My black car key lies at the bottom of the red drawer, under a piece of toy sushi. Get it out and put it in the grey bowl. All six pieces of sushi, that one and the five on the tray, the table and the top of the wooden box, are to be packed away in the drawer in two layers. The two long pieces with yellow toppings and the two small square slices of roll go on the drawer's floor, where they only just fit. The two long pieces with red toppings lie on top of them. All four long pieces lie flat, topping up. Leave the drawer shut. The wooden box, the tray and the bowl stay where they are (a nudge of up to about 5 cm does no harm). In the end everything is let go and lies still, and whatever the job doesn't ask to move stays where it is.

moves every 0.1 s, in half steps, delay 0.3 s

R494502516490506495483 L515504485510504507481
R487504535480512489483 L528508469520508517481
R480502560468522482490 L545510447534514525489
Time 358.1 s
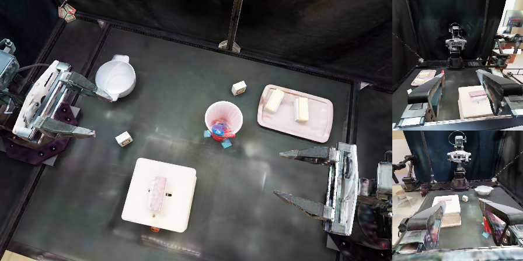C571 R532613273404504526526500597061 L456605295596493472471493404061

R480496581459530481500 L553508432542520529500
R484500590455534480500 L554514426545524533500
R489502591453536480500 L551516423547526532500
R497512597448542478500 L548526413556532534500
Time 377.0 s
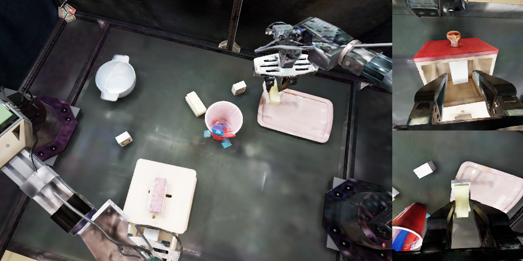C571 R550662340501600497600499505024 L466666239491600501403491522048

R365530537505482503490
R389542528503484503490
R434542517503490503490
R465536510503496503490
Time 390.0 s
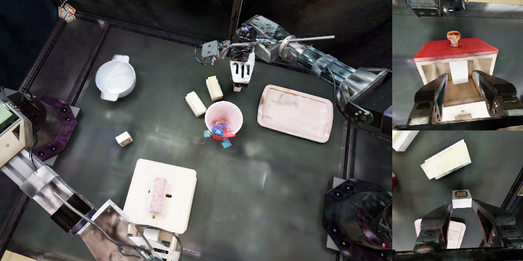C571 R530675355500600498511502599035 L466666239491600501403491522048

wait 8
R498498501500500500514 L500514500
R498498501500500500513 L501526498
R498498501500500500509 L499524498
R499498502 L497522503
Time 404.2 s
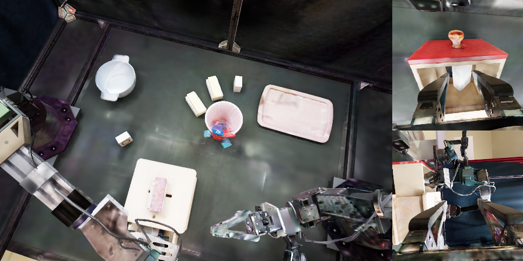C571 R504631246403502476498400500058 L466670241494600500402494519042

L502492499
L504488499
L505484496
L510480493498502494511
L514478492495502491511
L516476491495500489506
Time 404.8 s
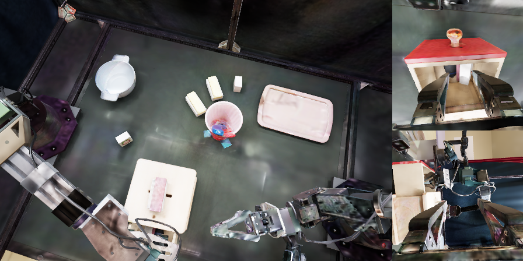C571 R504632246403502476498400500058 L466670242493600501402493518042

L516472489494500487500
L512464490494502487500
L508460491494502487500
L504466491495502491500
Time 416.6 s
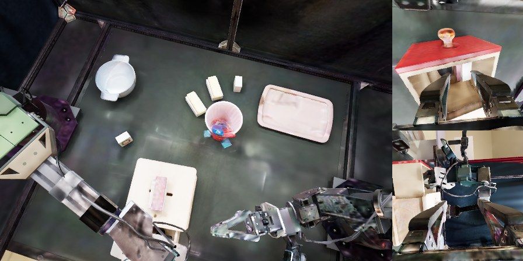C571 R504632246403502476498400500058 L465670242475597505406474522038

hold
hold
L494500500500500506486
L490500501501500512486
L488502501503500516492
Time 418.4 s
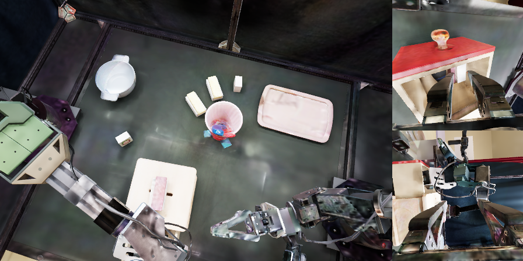C571 R504632246403502476498400500058 L462670242461592507410461520024

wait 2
L500504500
L500508500
L500510500
L500512500
L498512501
L496510501
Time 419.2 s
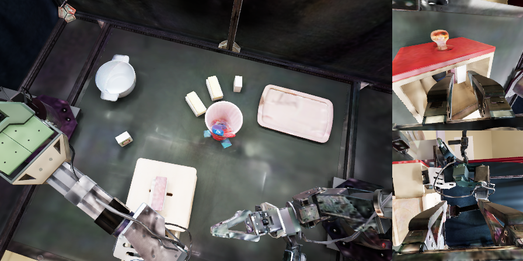C571 R504632246403502476498400500058 L462670242461592507410461520024

L496508501502500501507
L500510500502500501507
L502508499
L504510501
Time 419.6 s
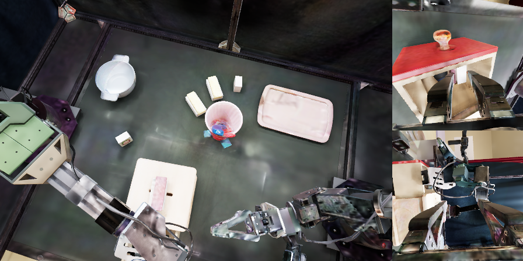C571 R504632246403502476498400500058 L463670242462592506410461521025

L506510500
L506510500
L502510501
L501508502
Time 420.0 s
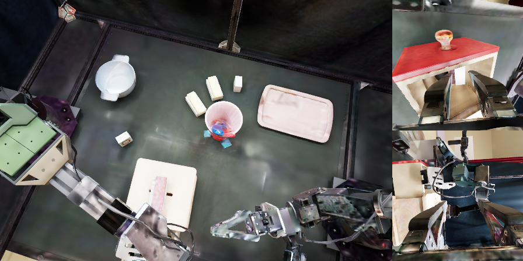C571 R504632246403502476498400500058 L464670242462592506410461520030

L499508502
L499508502
L499506502
L499506502
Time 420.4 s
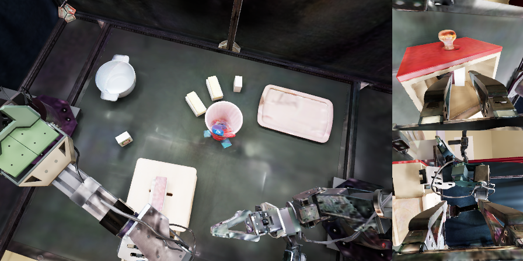C571 R504632246403502476498400500058 L464671242462592506410461520030

L499506502
L498506501
L498506501
L499506502
L499504502
L496506501
L496506501
L499504502
L498504501
L496506501
L499504502
L498504501
L499506502501500502480
L500506500501500502480
L499506502501500502488
L498504501500500500490
L498506501500500500490
L498506501500500500490
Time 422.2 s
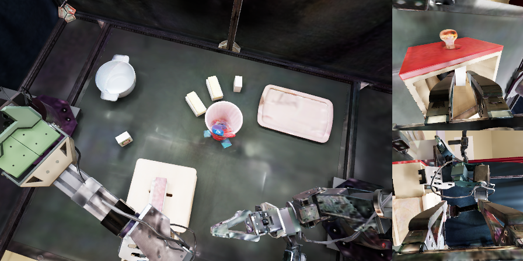C571 R504632246403502476498400500058 L465671242461592506410461520020

L498504501
L498504501
L500496500
L501488502501500498490
L502482499500500492490
L503480497499498488490
L507476496497498482490
L508472493496498478490
L508470493495498476490
L508468491495496476490
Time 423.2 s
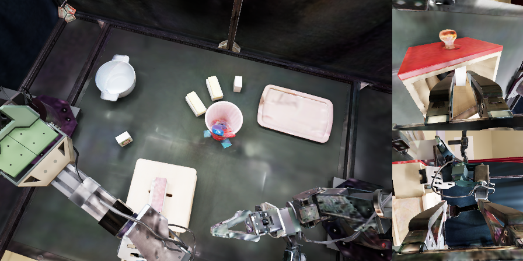C571 R504632246403502476498400500058 L465671242464593506409463521020

L507466490493496477490
L502464487494498479490
L500464485494500481490
L497468484495500483490
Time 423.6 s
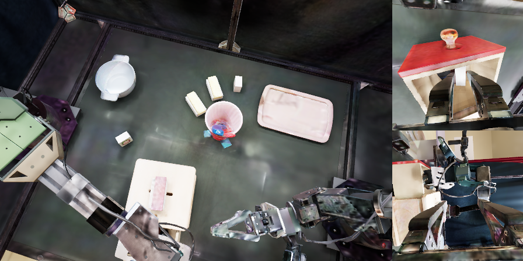C571 R504632246403502476498400500058 L467671242474596505405474519020

L497470484493500483490
L498470486493500483490
L498468486493500483490
L497468484494500485490
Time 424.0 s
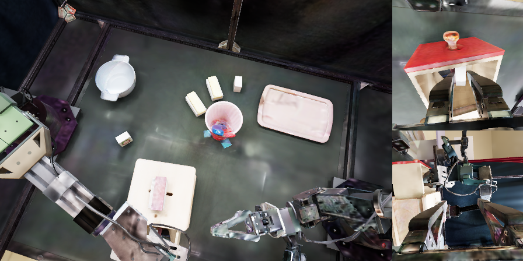C571 R504632246403502476498400500058 L467670241483598504403482519020

L501460489493500483490
L503452497493500481490
L501434498493500483490
L501420496494498487490
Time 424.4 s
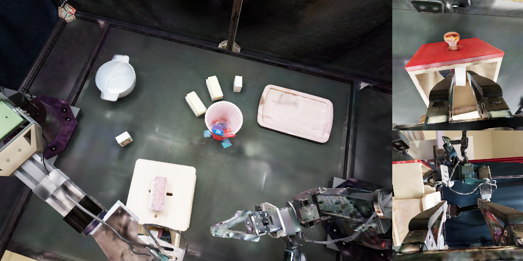C571 R504632246403502476498400500058 L468670240489599502403489520020

L498410494495498489490
L500404492495500489490
L501402489495500489490
L501408489495500491490
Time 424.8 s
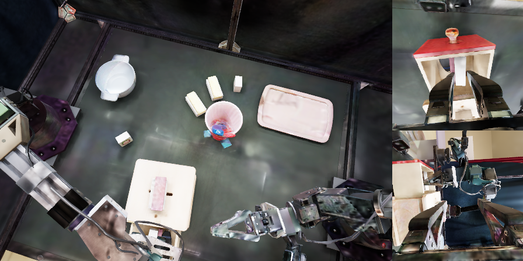C571 R504632246403502476498400500058 L468663241496600501402496520020

L501430489493498492490
L500448487493498492490
L501462489494498493490
L499466490494500493490
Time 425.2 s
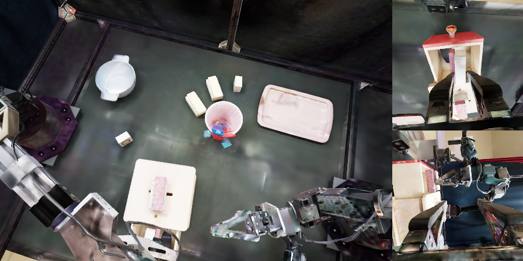C571 R504632246403502476498400500058 L468653241498600501402497520020

L499466490494500493490
L499466490494500493490
L500472492494500495490
L498486494
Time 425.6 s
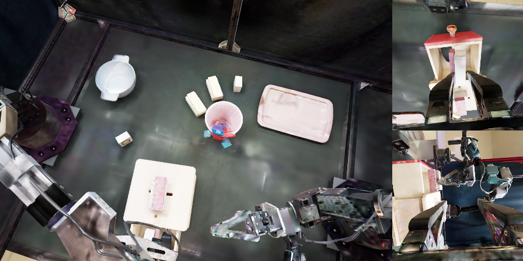C571 R504632246403502476498400500058 L468651241498600501402498520020

L499494498
hold
hold
hold
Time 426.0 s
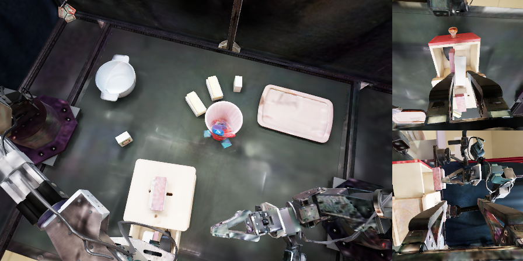C571 R504632246403502476498400500058 L468648240501600499402501520020

hold
L484494509508494491490
L466488520514490483490
L429482542527484469490
L404478557536478458490
L385484569540476445490
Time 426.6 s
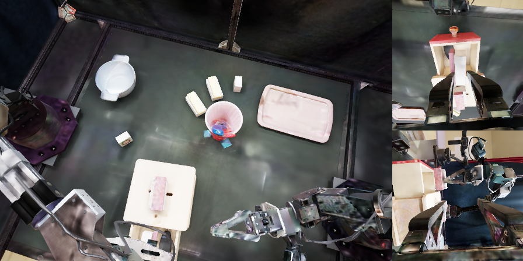C571 R504632246403502476498400500058 L467646240504600500402504517020

L379496577540478436490
L387536577523492429490
L398572573509504424490
L407596567490522428490
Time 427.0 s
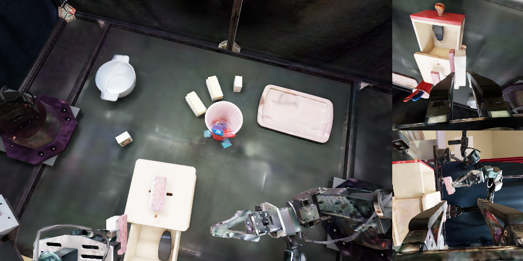C571 R504632246403502476498400500058 L449642248529594520404529502020

L412604563479534433490
L428598554479538448490
L444588545482536459490
L473582535495524474490
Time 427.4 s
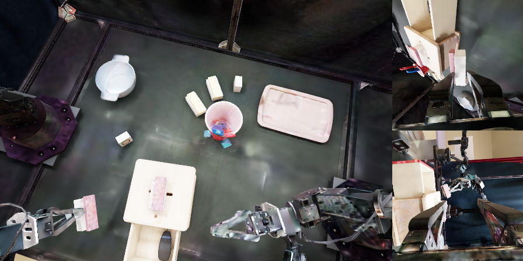C571 R504632246403502476498400500058 L428653258566573517426567498020

L493582527506514486490
L507568523512506490490
L509556522513502494490
L508544521513502494490
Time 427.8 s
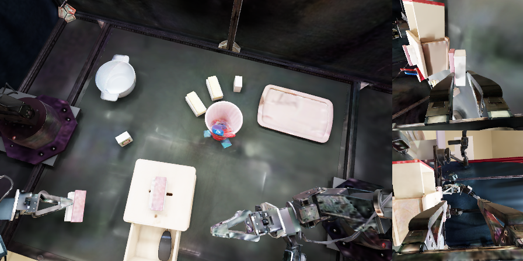C571 R504632246403502476498400500058 L418668263581559495441580496020

L508540521511502495490
L509528522513502494490
L509520522513502496490
L509514524512502497490
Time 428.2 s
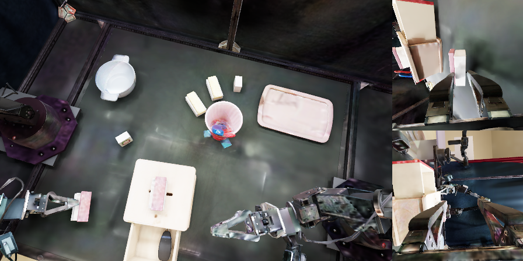C571 R504632246403502476498400500058 L418676263581558494442581496020

L509512524512502497490
L509512524511500495490
L509510522511500495490
L507508519509500495490
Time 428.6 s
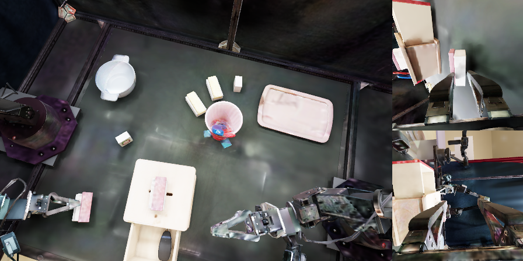C571 R504632246403502476498400500058 L418677263581558494442581497020

L506504513506500498490
L502502508
L501500504
hold
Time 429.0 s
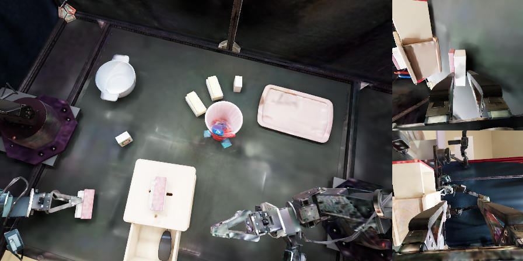C571 R504632246403502476498400500058 L418678265582557495443582501020

hold
L501500502500498500514
L501500502500500500510
L500500500500500500505
hold
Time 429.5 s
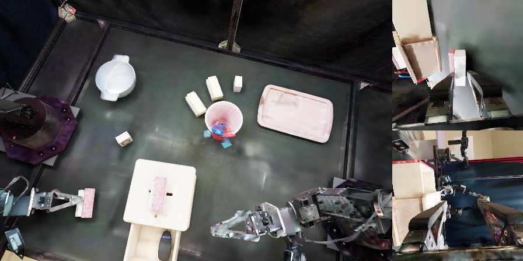C571 R504632246403502476498400500058 L418679265582557496443582501021

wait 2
L492494500
L484490501
L476484497
L471478494
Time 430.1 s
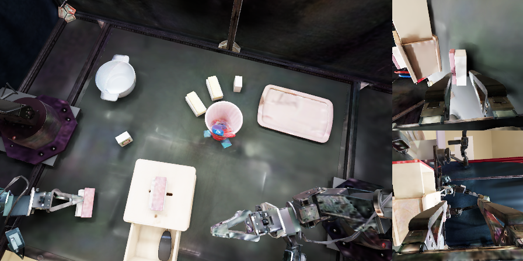C571 R504632246403502476498400500058 L419679266582557496443582501029

L464460492
L457444489
L463420486
L473400485
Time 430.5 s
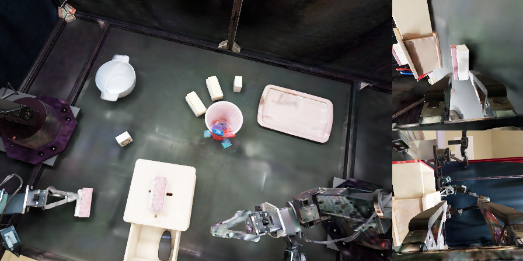C571 R504632246403502476498400500058 L416676268583556498444583503029

L517406474509488522512
L555420461525478543512
L598444451529468564507
L617458443524468574500
